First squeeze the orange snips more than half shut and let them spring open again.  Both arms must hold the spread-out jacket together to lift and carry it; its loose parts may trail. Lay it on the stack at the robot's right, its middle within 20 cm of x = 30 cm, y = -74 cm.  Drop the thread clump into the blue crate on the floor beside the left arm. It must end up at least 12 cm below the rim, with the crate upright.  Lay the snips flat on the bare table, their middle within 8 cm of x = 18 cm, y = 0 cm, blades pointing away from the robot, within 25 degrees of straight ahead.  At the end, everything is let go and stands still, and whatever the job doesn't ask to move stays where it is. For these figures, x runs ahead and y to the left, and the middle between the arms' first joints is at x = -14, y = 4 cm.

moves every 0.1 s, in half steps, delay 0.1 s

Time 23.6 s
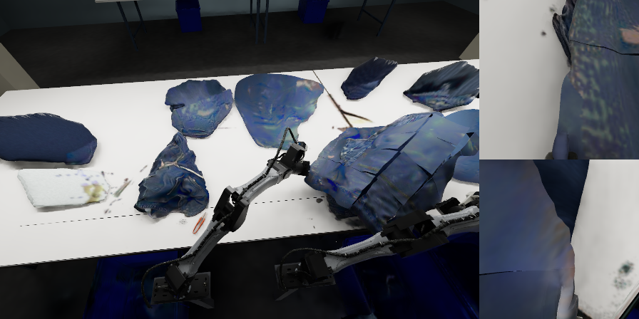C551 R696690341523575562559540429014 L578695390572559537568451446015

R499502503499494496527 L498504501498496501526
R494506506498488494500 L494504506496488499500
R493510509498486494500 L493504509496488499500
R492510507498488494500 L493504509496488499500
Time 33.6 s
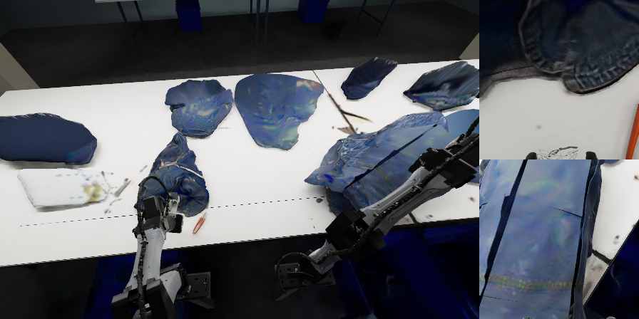C551 R643630343555571544564498423046 L432705333505589545600499491031

L437454441485454495500
L425468443486446496500
L411470446487440500500
L403470447488438502500
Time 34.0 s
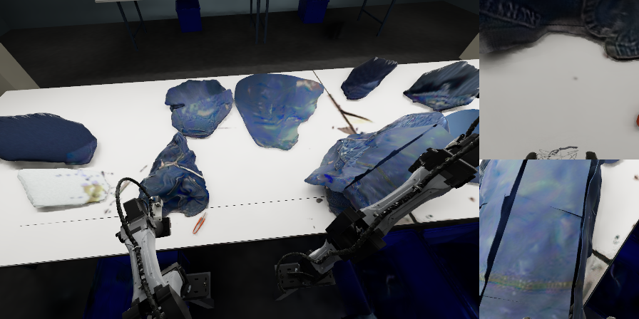C551 R643630343555571544564498423046 L423699323499593536598495517031

L399474448489438504500
L401478446487438505500
L400482444487438506500
L392486432489438504500
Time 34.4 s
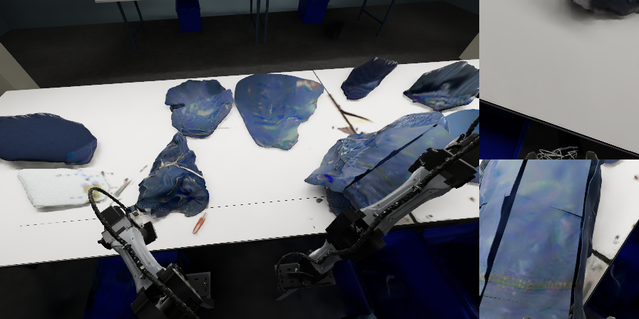C551 R643630343555571544564498423046 L410697313492597524587495550031

L384492422488438502500
L377500407489442500500
L377508401490446497500
L378514394490450497500
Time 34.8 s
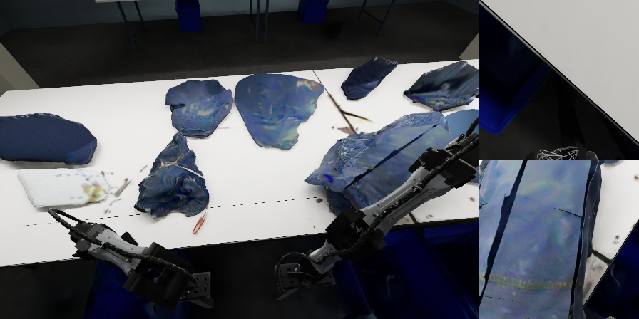C551 R643630343555571544564498423046 L396699299494599512562495578031

L380518392490452497500
L377524390489454500500
L375530385487452500500
L378546388487452498500
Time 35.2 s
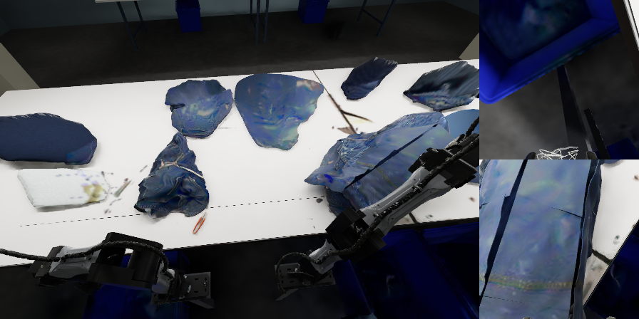C551 R644630343555571544564498423046 L381704282503600506535494593031

L383560390485448499500
L396580403489456504500
L408592411491464510500
L421586430492472513500
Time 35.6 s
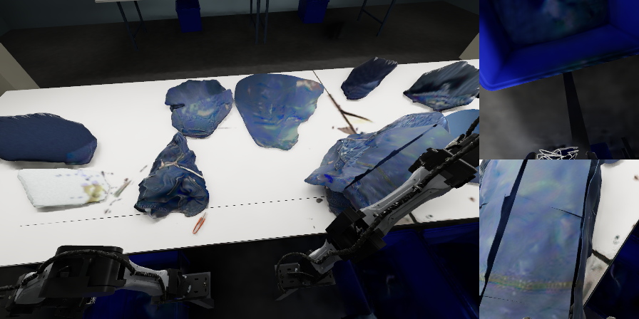C551 R644630343555571544564498423046 L367716268511599503511496599031

L425578443491478518500
L432554458492484520500
L439536464492488520500
L449516469493492517500
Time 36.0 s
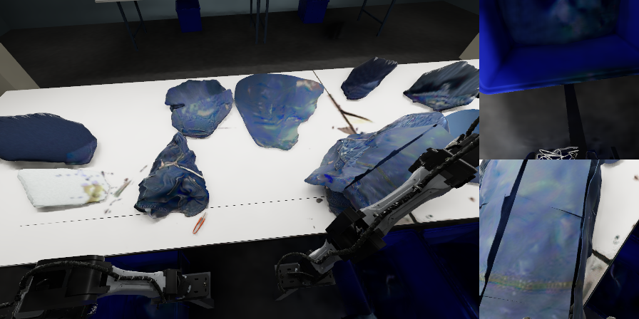C551 R644630343555571544564498423046 L362729263511599503500497600031

L457506473493496515500
L462500477495496515500
L467500478494496513500
L471500478496498512500
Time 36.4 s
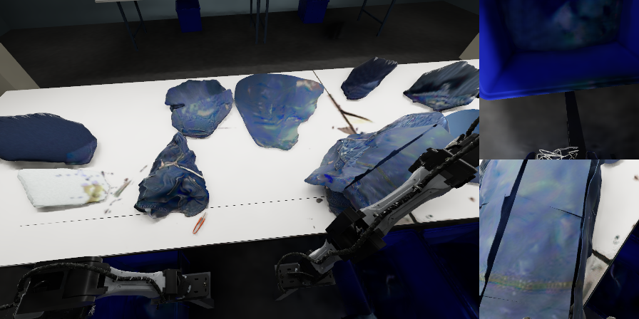C551 R644630343555571544564498423046 L360731262509600502499498600031

L471500478495498510500
L474500481495498510500
L481500488496500506500
L492502496
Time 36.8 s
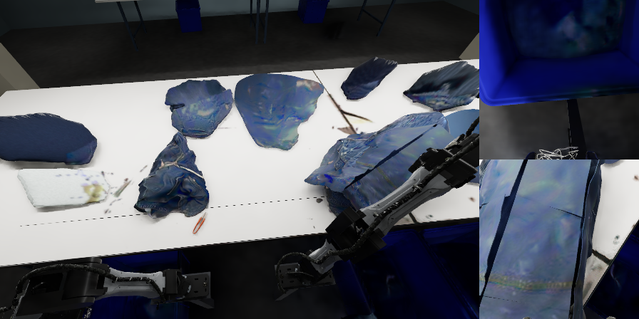C551 R644630343555571544564498423046 L357730260504600501497499600031

hold
hold
hold
hold
L503500501500500500521
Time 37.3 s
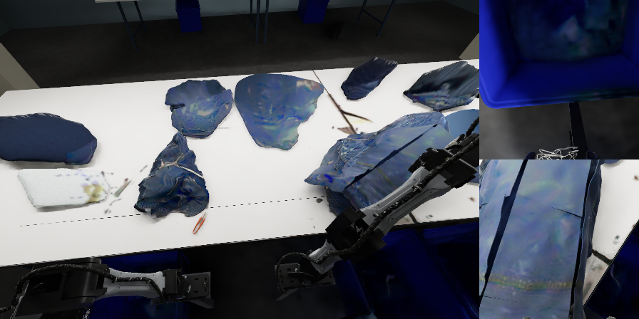C551 R644630343555571544564498423046 L356731259504600500497500600031

L503500501500500500521
L503500501500500500512
hold
hold
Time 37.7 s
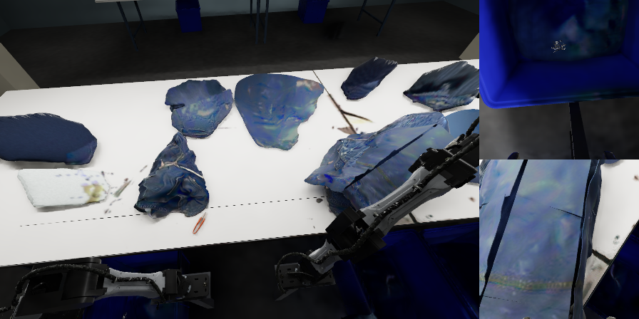C551 R644630343555571544564498423046 L356731259504600500497500600051

hold
L506486506502506499500
L512472511502512499500
L526434525502528499500
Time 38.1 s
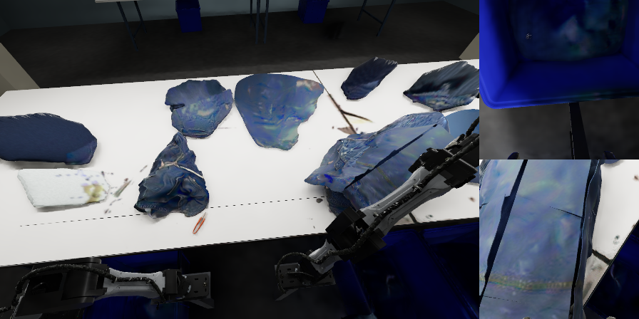C551 R644630343555571544564498423046 L357731259504600500498500600051

L537398538500540500500
L554374557501554504500
L569376576503564503500
L587402584507568502500
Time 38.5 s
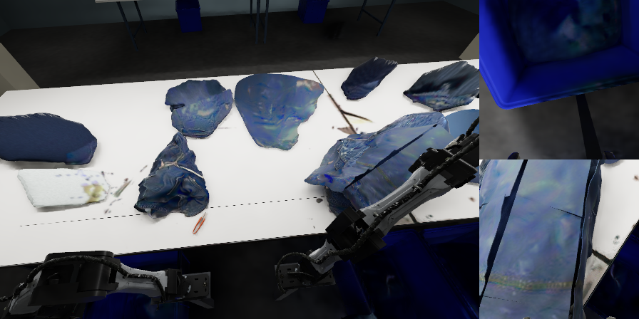C551 R644630343555571544564498423046 L360717264500600499516501599051

L593424586511570502500
L597444591514570504500
L596450600517572507500
L594456605518572509500
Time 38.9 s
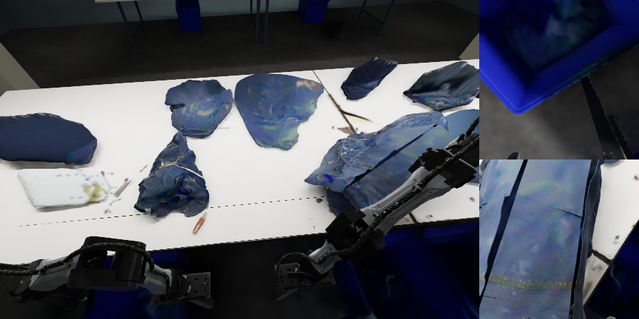C551 R644630343555571544564498423046 L373704276496600501548501587051

L593458608520570510500
L596464604520568510500
L599468601520568510500
L605474595520568510500
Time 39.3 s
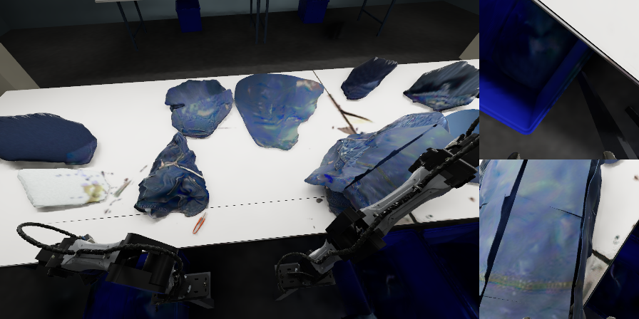C551 R644630343555571544564498423046 L386698292491599510577500564051

L607478590520566510500
L613486581522566503500
L618490577523566498500
L626498569523564494496
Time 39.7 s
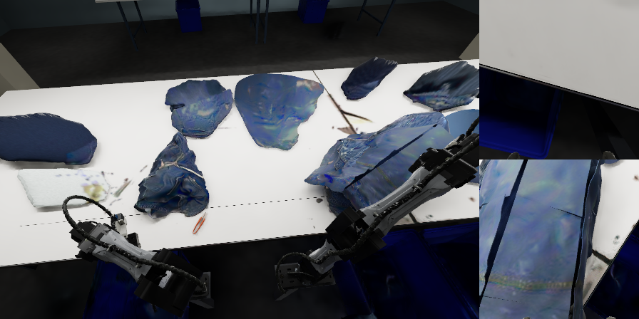C551 R644630343555571544564498423046 L402694305491597521594502533051

L632504564525564493500
L637508558525564491495
L637510554525562491500
L632510551525558491500
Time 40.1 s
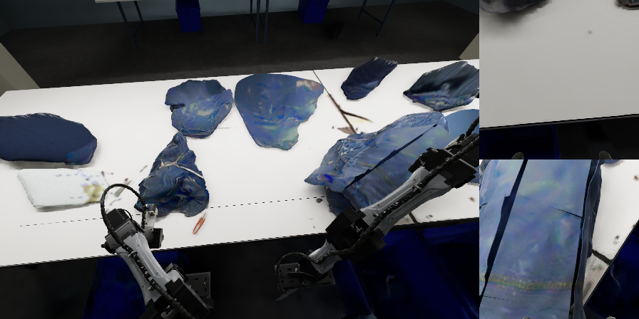C551 R644630343555571544564498423046 L422696314501595531600500495046

L624510552526552491500
L604506549525542491500
L586502546522532490500
L558498539518520492495
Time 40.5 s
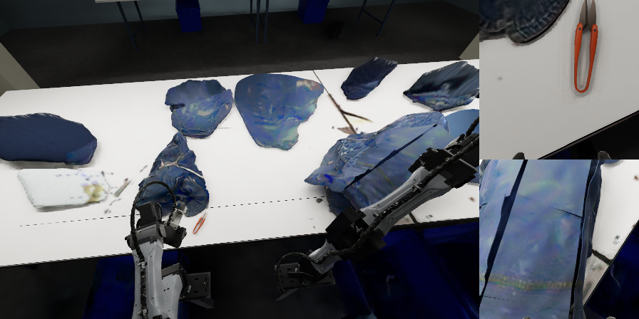C551 R644630343555571544564498423046 L441699319515592536593500463045

L541496532516512492500
L523494524513504494500
L514494516509502495500
L510496511507500495500
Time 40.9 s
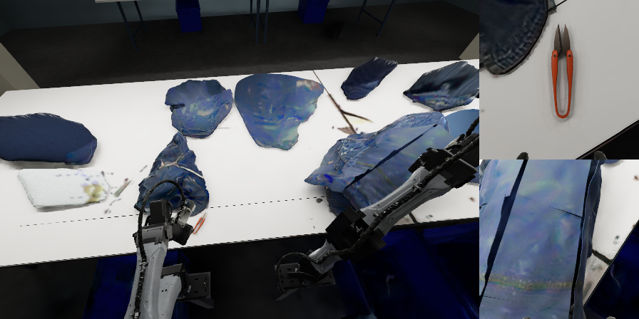C551 R643630343555571544564498423046 L446699322519590540590501456041

L508496510507500495500
L507496508507500495500
L507496508507502495500
L508498506505502496500
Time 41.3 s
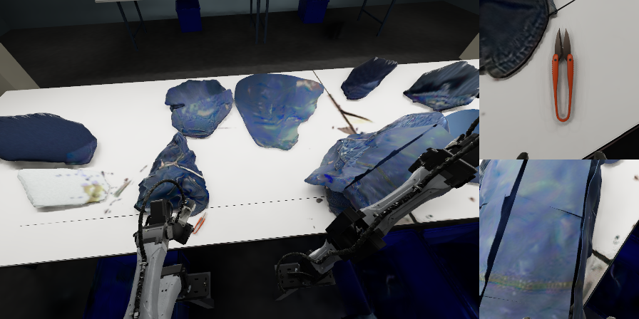C551 R643630343555571544564498423046 L447699323519589541590501456041

L508498504
L505498502
L503498501
hold
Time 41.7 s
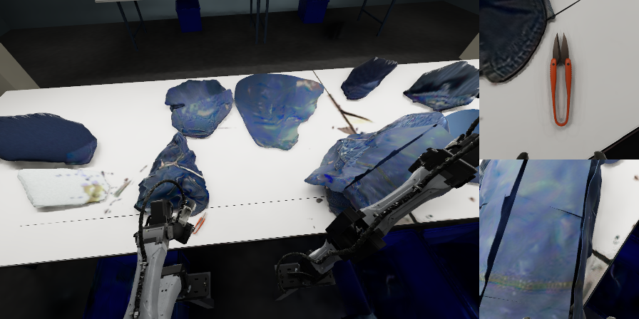C551 R643630343555571544564498423046 L447699324520589541590500456041

hold
hold
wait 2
L510522518
L519542538
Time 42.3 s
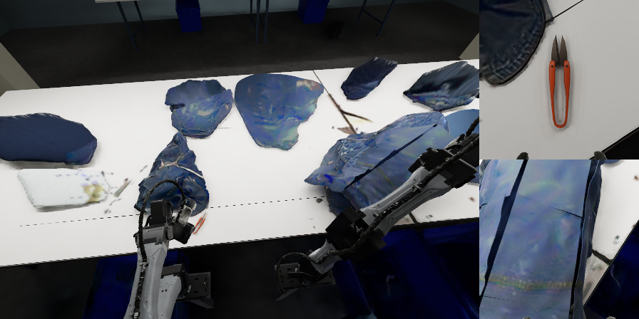C551 R643630343555571544564498423046 L448699324521588542590500456041

L520546544
L513548555501494504500
L507540561508490504500
L507534563510492505500
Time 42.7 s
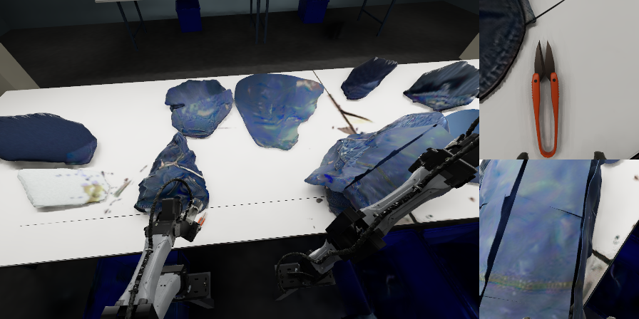C551 R643630343555571544564498423046 L452708328524590537588496453041

L501524552510490505500
L499518545510492505500
L497518535510492503500
L497522527506494504500
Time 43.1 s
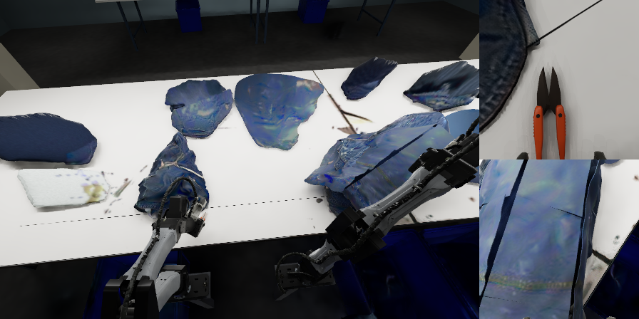C551 R643630343555571544564498423046 L454713334523589539589497454041

L496522520504494505500
L496518518504496505500
L495516515504496505500
L493516511503496503500
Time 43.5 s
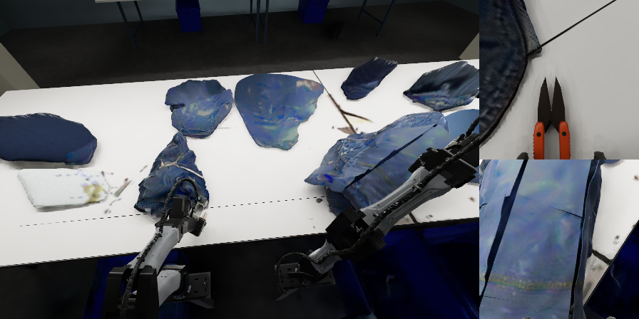C551 R643630343555571544564498423046 L455716336523589540589498455041

L493518509501496504500
L493514509
L493508509
L494504506
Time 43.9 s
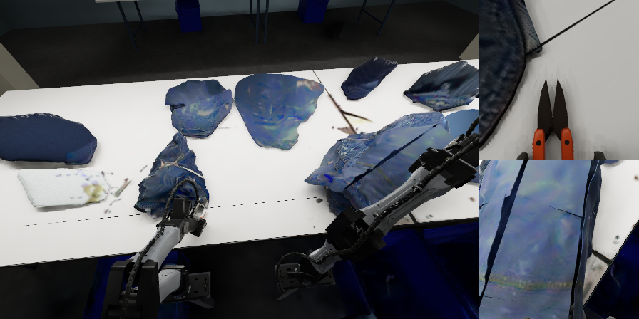C551 R643630343555571544564498423046 L455718336523589541589498455041

L493502505501496504489
L492502503501496504489
L492502503499496504486
L494502502499498504491
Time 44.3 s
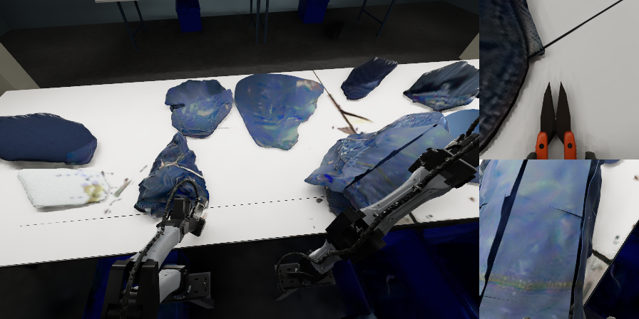C551 R643630343555571544564498423046 L455719337522588541589499455028

L496500501501498504489
L498500501501500502493
L498500501500500500495
hold
